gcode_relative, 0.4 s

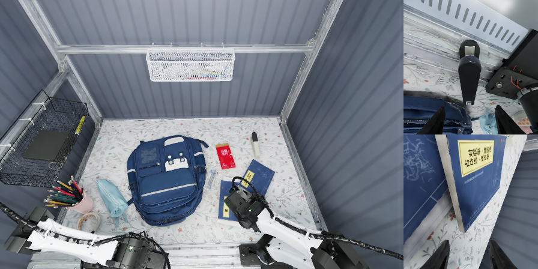R 195 -303 65, 60 -48 -64, 41 -49 76, 45. L 1 154 92, 19 9 -98, -40 92 1, 59. Camera -114 -67 903, 63 0 -78, -1 -100 -1

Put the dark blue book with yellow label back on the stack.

T1 G91 G1 X16.8 Y-3.0 Z-10.3 A0.9 B-2.7 C1.0 S44.3
T2 G91 G1 X0.0 Y0.0 Z0.0 A0.0 B0.0 C0.0 S58.1
